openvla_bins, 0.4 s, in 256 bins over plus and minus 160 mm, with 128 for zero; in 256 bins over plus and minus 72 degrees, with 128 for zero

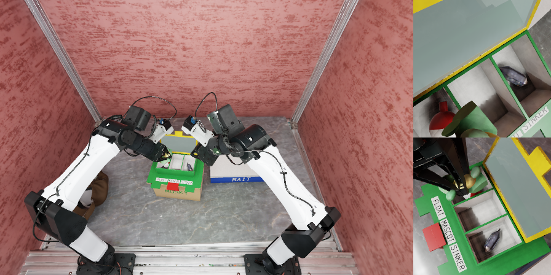R -33 44 677, -61 18 77, 51 -66 55, 28. L -151 69 768, 52 38 77, 73 27 -63, 18. Camera 892, 1 -63 -77

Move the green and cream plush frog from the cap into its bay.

128 128 128 128 128 128 76 136 128 131 125 129 125 39
